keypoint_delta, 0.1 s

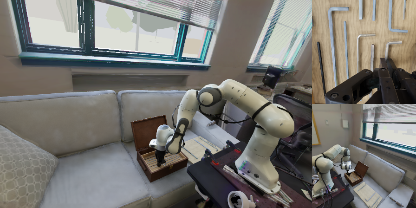R 169 916 844, 8 100 -4, 48 -7 -88, 3. Camera 991, 7 43 90, 99 -16 0

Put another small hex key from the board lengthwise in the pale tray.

R500498501503499496499500504
